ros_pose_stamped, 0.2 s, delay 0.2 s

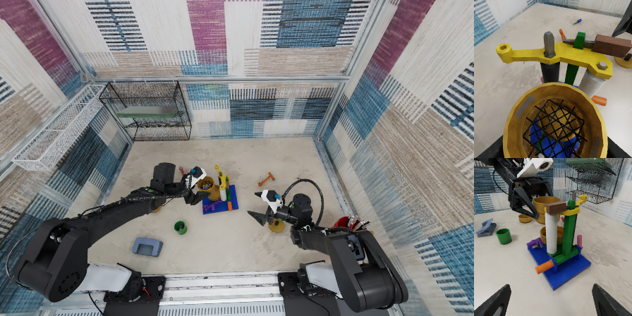R 256 -129 128, 42 89 -14, 90 -43 -2, 81. L 330 70 134, 36 -77 -53, -90 -43 0, 70. Camera -45 -60 794, 62 -1 -78, -3 -100 -1
right_pose: {position: {x: 0.2564, y: -0.1291, z: 0.1280}, orientation: {x: -0.644, y: -0.397, z: -0.549, w: 0.356}}
right_gripper: {position: 0.0815}
left_pose: {position: {x: 0.3304, y: 0.0698, z: 0.1338}, orientation: {x: 0.738, y: -0.469, z: 0.410, w: 0.260}}
left_gripper: {position: 0.0697}

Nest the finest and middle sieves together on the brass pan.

right_pose: {position: {x: 0.2562, y: -0.1288, z: 0.1280}, orientation: {x: -0.643, y: -0.398, z: -0.549, w: 0.356}}
right_gripper: {position: 0.0823}
left_pose: {position: {x: 0.3326, y: 0.0597, z: 0.1264}, orientation: {x: 0.729, y: -0.478, z: 0.417, w: 0.258}}
left_gripper: {position: 0.0290}
